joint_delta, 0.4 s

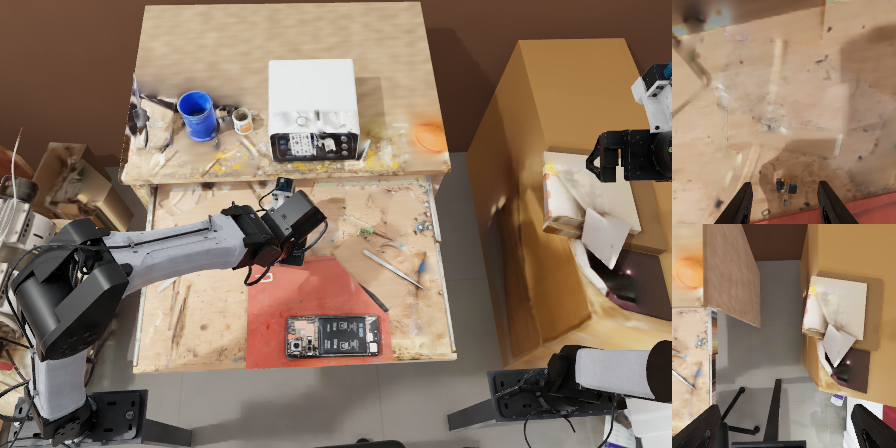R joints -13 78 98 -84 -5 -11, 277 -448 298, 44 -1 -90, -2 -100 0, 95. L joints -56 117 78 -32 -17 -41, 294 60 25, 43 -9 -90, -20 -98 0, 48. Camera -88 9 885, 44 -5 -90, -6 -100 3

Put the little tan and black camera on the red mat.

L499522498509501493501
